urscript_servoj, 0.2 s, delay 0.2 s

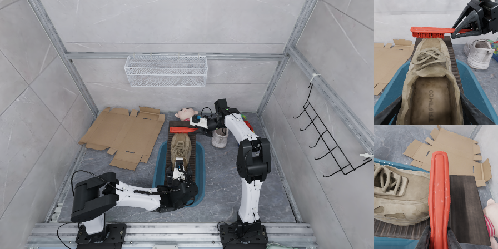R joints 10 119 102 -52 -51 -77, 438 -98 181, 11 80 -59, 98 2 20, 19. L joints -76 104 52 16 -69 -34, 256 -27 148, 98 -2 -22, -3 -100 -1, 71. Camera -129 -52 899, 65 -1 -76, 0 -100 1
servoj([0.1710, 2.0702, 1.7811, -0.9005, -0.8829, -1.3504]) # right
rq_move(203) # right
servoj([-1.3198, 1.8178, 0.9005, 0.2803, -1.2108, -0.5910]) # left
rq_move(64) # left

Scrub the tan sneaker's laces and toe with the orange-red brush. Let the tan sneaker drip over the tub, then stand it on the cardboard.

servoj([0.1843, 1.8713, 1.4916, -0.8718, -0.8265, -1.2901]) # right
rq_move(255) # right
rq_move(173) # left
